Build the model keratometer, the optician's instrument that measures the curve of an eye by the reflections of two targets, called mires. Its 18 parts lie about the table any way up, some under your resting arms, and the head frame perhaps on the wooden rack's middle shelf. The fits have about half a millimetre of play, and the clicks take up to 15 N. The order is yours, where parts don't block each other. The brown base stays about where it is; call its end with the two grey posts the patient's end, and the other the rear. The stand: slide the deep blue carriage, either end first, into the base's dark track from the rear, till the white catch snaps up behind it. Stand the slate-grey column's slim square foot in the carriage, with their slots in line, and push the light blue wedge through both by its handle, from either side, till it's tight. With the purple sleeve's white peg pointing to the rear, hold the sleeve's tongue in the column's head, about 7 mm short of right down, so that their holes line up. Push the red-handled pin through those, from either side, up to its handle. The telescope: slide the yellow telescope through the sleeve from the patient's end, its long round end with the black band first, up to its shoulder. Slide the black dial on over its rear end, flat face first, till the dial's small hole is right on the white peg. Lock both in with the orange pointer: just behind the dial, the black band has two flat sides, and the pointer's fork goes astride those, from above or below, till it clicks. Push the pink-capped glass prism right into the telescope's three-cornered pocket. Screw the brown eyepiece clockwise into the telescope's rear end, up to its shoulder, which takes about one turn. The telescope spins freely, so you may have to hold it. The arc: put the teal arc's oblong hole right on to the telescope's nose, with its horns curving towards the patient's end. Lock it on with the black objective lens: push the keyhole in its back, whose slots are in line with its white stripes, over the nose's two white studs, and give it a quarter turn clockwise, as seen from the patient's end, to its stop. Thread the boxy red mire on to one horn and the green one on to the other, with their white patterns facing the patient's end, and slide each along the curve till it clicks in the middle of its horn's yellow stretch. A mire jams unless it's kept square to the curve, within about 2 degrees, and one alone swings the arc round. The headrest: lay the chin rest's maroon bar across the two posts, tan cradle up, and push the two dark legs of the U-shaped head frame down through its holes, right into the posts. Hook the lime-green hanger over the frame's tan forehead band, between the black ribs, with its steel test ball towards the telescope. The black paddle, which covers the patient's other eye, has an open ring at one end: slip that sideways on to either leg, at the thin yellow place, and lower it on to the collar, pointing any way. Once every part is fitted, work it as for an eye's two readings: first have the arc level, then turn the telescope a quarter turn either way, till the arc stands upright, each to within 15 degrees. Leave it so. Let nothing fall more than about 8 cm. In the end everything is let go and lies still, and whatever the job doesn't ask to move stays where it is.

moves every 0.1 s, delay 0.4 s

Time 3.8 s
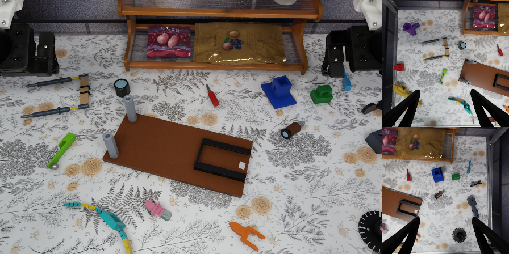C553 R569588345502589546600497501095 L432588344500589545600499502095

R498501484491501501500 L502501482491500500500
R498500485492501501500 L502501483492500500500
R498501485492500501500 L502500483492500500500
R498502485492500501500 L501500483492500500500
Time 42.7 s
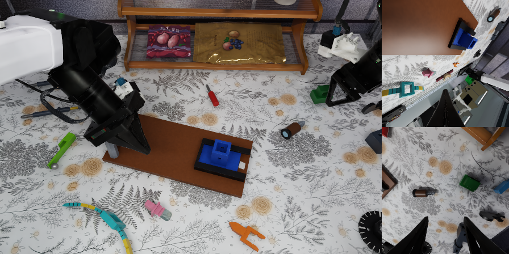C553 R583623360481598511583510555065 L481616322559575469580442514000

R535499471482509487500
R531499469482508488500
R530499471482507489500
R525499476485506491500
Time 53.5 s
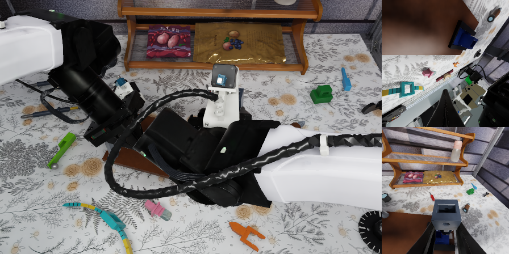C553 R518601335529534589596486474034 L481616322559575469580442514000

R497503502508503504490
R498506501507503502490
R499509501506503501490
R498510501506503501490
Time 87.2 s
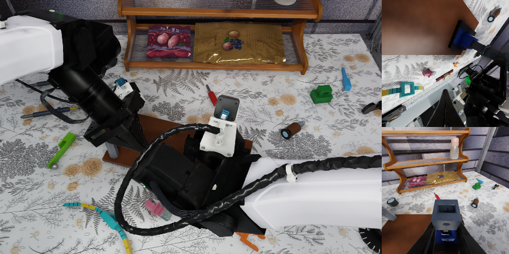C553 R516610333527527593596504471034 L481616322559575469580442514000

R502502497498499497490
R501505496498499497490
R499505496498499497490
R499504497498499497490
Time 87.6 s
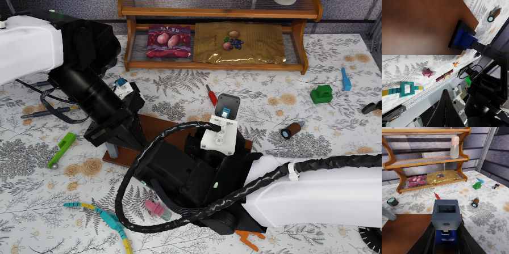C553 R516610333527528592596504471034 L481616322559575469580442514000

R500504498498499497490
R501504499498499496490
R502504499498499496490
R503504499498500497490
R504504499498500497490
R504504498498500497490
R503505498498500497490
R501505497499500497490
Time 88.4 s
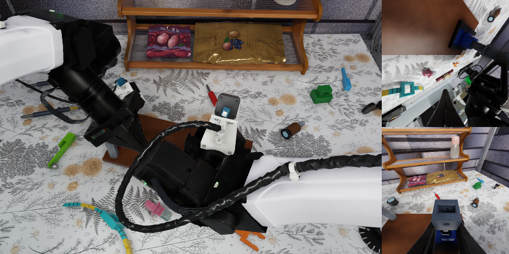C553 R516610333527528592596504471034 L481616322559575469580442514000

R501506497499500497490
R502508497499500497490
R501508497498499497490
R501508497498499497490
R501508497498499497490
R501508497498500497490
R501508497498500497490
R501507497498499496490
R501507497498499496490
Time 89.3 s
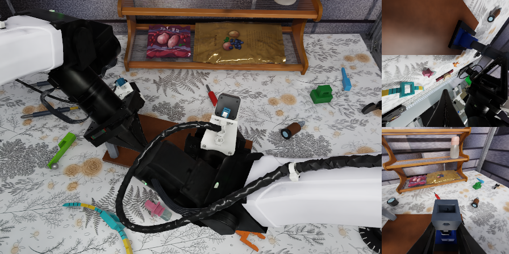C553 R516610333527528592596504471034 L481616322559575469580442514000

R501508497498499496490
R501507497498499496490
R501507497498499496490
R501507497498499496490
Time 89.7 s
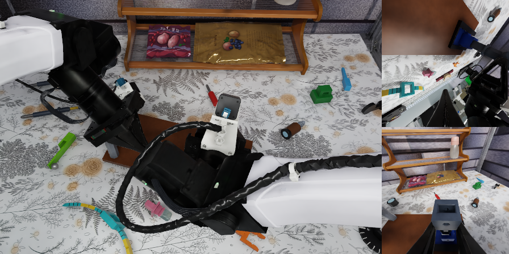C553 R516610333527528592596504471034 L481616322559575469580442514000

R501507497498499496490
R501507497498499496490
R501507497498499496490
R501507497498499496490
R501507497498499496490
R501507497498499496490
R501507497498499496490
R500499498499500498490
R499491499500500500490
R501491499499500498490
R502492498498499495490
R501492498498499496490
R501492498499499497490
R500492498499499497490
R499490499
R499490499
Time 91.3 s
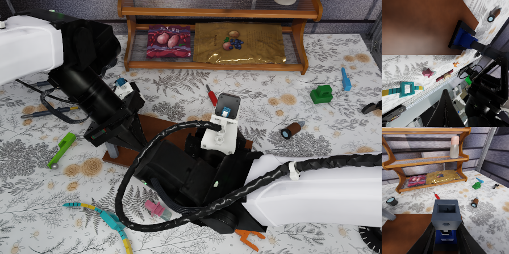C553 R516610333527528592596503471034 L481616322559575469580442514000

R499490499
R499490499
R500490500
R500491500
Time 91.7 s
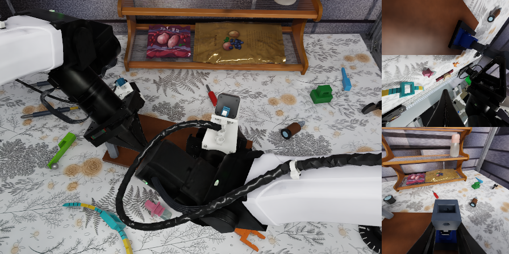C553 R517611333527530591596500471034 L481616322559575469580442514000

R500492500
R500494501503502501490
R497494502504502504490
R497494503504502505490
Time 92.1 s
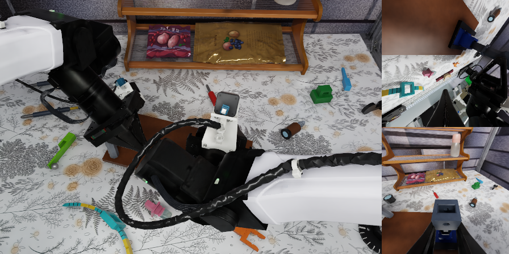C553 R517611333527531591596499472034 L481616322559575469580442514000

R496495503504502505490
R497495502504502505490
R497496502504501504490
R498499501503501502490
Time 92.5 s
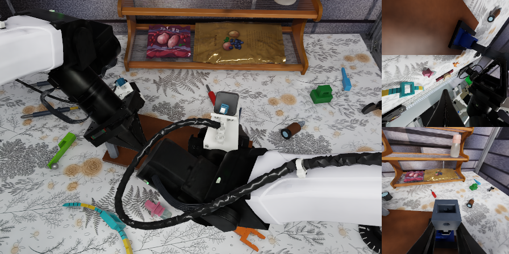C553 R518610332528531591596494473034 L481616322559575469580442514000

hold
R500502500
R501503500
R501504500
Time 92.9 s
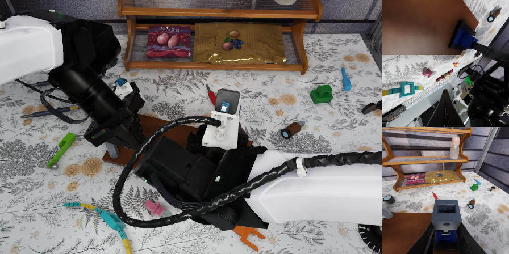C553 R517608333528529591596498472034 L481616322559575469580442514000

R501504500
R501504500
R501503500
R501502500
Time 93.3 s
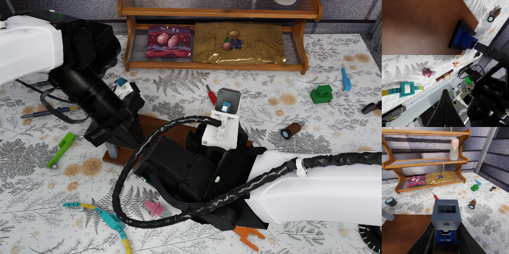C553 R517608333528528592596500471034 L481616322559575469580442514000

R501502500
R501502499
R501502499
hold
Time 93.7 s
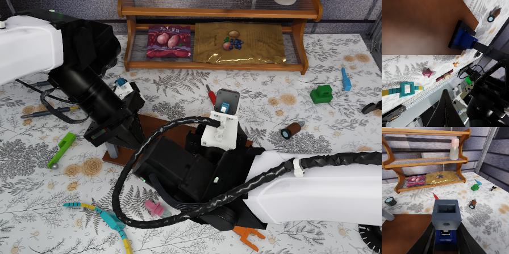C553 R517608333528528592596500471034 L481616322559575469580442514000

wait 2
R500501499499499501490
R499501499
R498501499
R497500500
R497501500
R497503500
R497504500
R497505500
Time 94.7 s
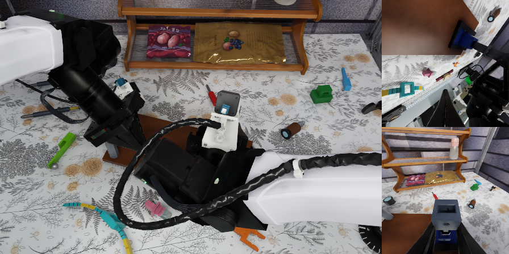C553 R517609333528528592596499471034 L481616322559575469580442514000

R497505500
R497504500
R498505498
R500505497500500502490
R498505496
R495504496
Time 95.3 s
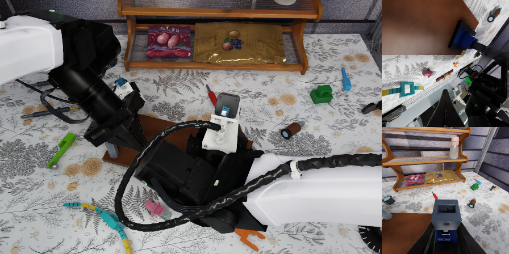C553 R517610333528528592596499471034 L481616322559575469580442514000

R494504498
R493504501
R493504504497498502490
R494505505497498503490
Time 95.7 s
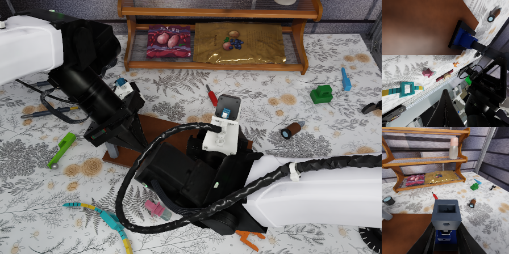C553 R517610332529527592596500470034 L481616322559575469580442514000

R496506504497498503490
R499506503497498503490
R502505501497499502490
R502504499497499502490
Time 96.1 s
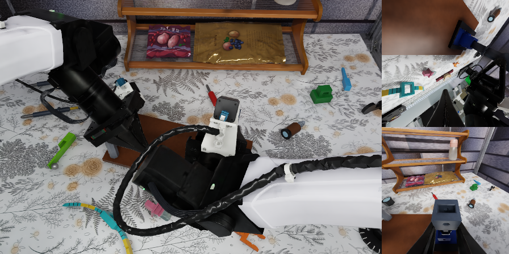C553 R517610332529526592595499470034 L481616322559575469580442514000

R502502497
R501502495498499501490
R499501495
R497501496
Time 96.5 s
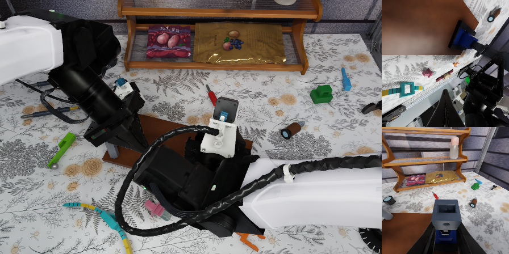C553 R517611333528527592596500471034 L481616322559575469580442514000

R496501499
R494500501
R496501502497498500490
R499503502497498500490
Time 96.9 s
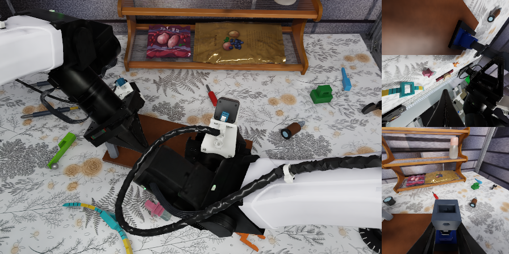C553 R517611332528527592595501470034 L481616322559575469580442514000

R500503502497498500490
R498503500497498501490
R499502500497498501490
R499502500497498501490
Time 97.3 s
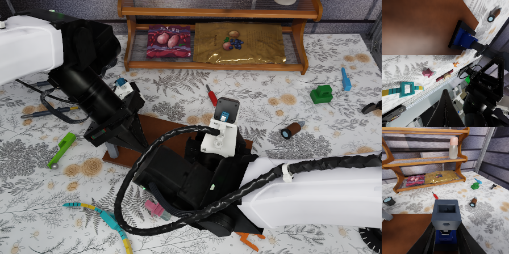C553 R517611332529527592595501470034 L481616322559575469580442514000

R499502500497498501490
R499502500497499501490
R499502500498499501490
hold
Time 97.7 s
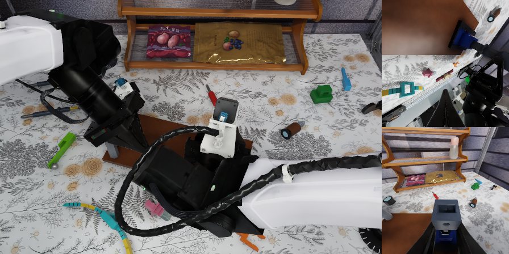C553 R517612333528527592596500471034 L481616322559575469580442514000

hold
hold
hold
hold
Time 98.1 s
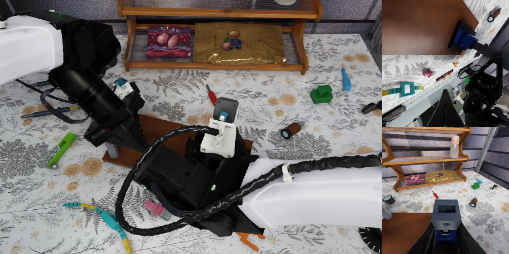C553 R517612333528528592596500471034 L481616322559575469580442514000

hold
R499505499
R499511499500499500490
R499511499
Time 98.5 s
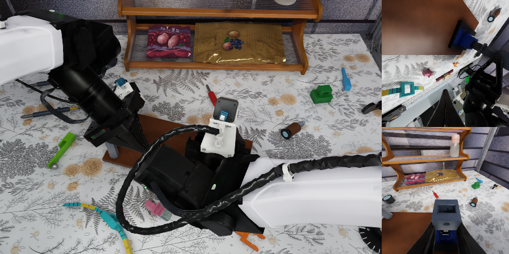C553 R517612333528528592596500471034 L481616322559575469580442514000

R499514499
R498515500
R498518500
R498519499
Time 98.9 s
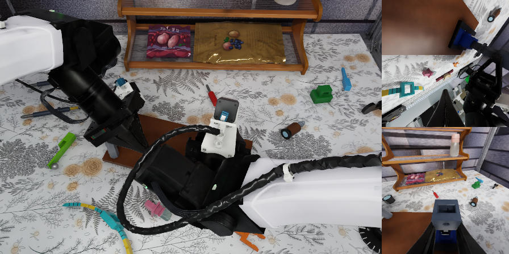C553 R517613333527529592596501471034 L481616322559575469580442514000

R498519499
R499519499498499497490
R499520499497499497490
R499520499497499497490
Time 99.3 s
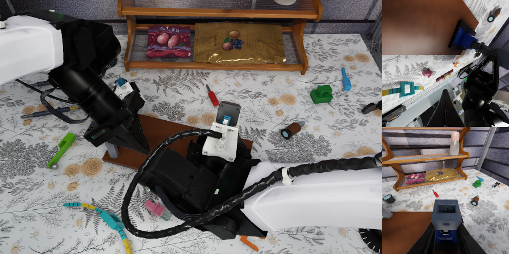C553 R517614333527528592596502471034 L481616322559575469580442514000

R499521498496499496490
R499523498495499496490
R499522498495499496490
R499521498496499496490
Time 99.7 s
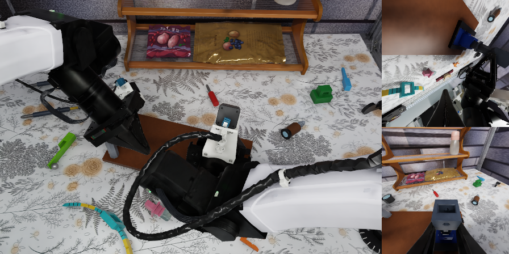C553 R517616333527528592596503471034 L481616322559575469580442514000

R499519498496499497490
R499518498496499497490
R499516498496499497490
R499516498497499497490
